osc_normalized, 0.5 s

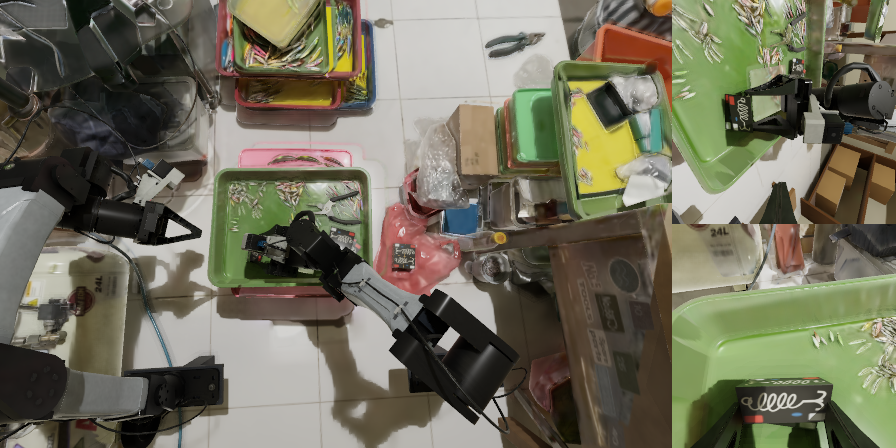R 289 112 31, 18 84 -51, 98 -21 -1, 58. L 311 208 160, -14 -81 -58, -9 -57 82, 0. Camera 217 -33 726, 17 -4 -98, -5 -100 3

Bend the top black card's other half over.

[0.000, 0.003, 0.006, 0.006, -0.007, -0.001, -0.55, 0.000, 0.000, 0.000, 0.000, 0.000, 0.000, 1.00]
